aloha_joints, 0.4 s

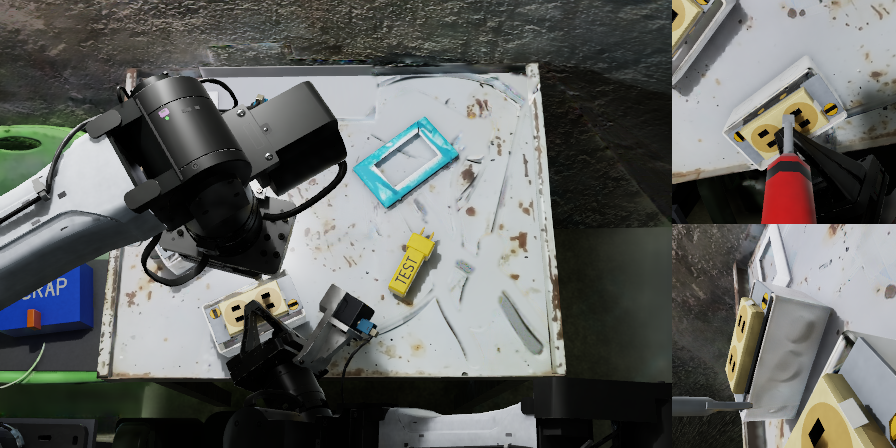R joints 88 130 74 22 56 100, 156 111 719, 84 44 -32, -12 -42 -90, 0. L joints -58 110 112 -93 0 -44, 185 103 853, 1 1 -100, -24 -97 -1, 22. Camera -1 -8 1504, 31 4 -95, 1 -100 -3
[-1.013, 1.912, 1.954, -1.618, -0.006, -0.774, 0.23, 1.542, 2.261, 1.291, 0.376, 0.969, 1.752, 0.00]

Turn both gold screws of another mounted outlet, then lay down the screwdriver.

[-1.087, 1.973, 2.028, -1.619, -0.007, -1.340, 0.11, 1.541, 2.262, 1.288, 0.352, 0.955, 1.758, 0.00]
